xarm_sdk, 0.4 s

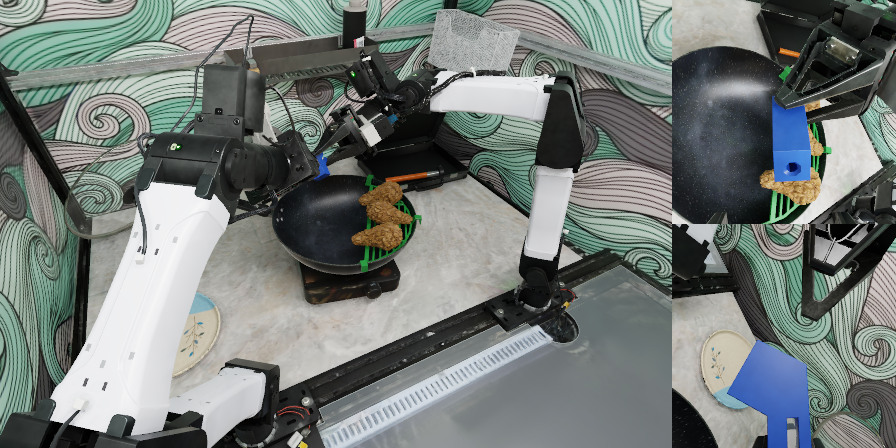R 250 70 328, -30 92 -25, 42 37 83, 17. L 182 137 359, 58 -63 -52, -36 -77 53, 49. Camera -291 292 665, 70 -32 -64, -42 -91 -1
right.set_servo_cartesian([250.4, 70.3, 327.9, 107.0, -29.8, -170.6])
right.set_gripper_position(161)
left.set_servo_cartesian([181.9, 136.6, 358.9, 134.2, -42.0, 9.7])
left.set_gripper_position(453)

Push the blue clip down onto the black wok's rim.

right.set_servo_cartesian([256.9, 77.2, 323.2, 107.4, -30.9, -170.9])
right.set_gripper_position(0)
left.set_servo_cartesian([182.8, 139.9, 362.0, 132.5, -43.2, 12.4])
left.set_gripper_position(442)
